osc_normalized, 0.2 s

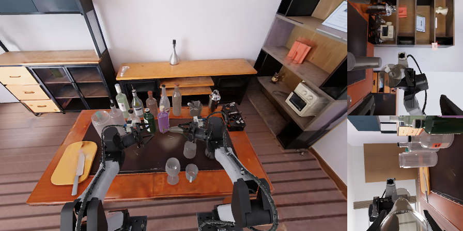R 367 -59 288, 45 88 -15, -6 -13 -99, 45. L 344 91 314, 49 -87 -1, 3 0 100, 80. Camera -102 -6 872, 70 -3 -72, -4 -100 0

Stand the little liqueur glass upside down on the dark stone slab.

[0.018, 0.033, 0.023, 0.038, -0.005, 0.004, 1.00, 0.000, 0.000, 0.000, 0.000, 0.000, 0.000, -0.72]
